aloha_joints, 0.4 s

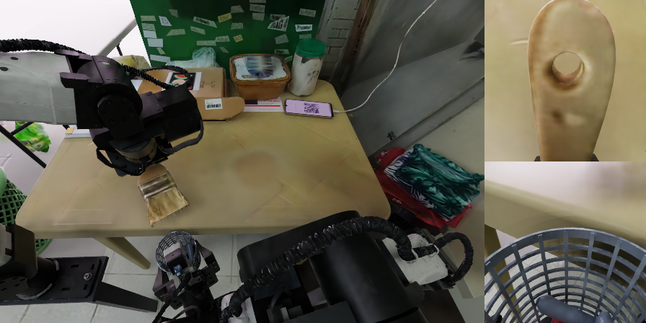R joints 104 142 63 33 68 42, 50 105 -50, 84 47 -28, 50 -87 2, 84. L joints -59 89 65 -66 -32 -91, 212 167 117, 45 27 -85, 52 -85 0, 25. Camera -88 -24 492, 60 -4 -80, -3 -100 2
[-1.038, 1.561, 1.141, -1.152, -0.555, -1.589, 0.27, 1.809, 2.476, 1.099, 0.581, 1.181, 0.737, 0.90]

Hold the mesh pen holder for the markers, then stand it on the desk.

[-0.861, 1.808, 1.356, -1.107, -0.404, -1.519, 0.00, 1.836, 2.322, 1.086, 0.395, 1.199, 0.788, 0.46]
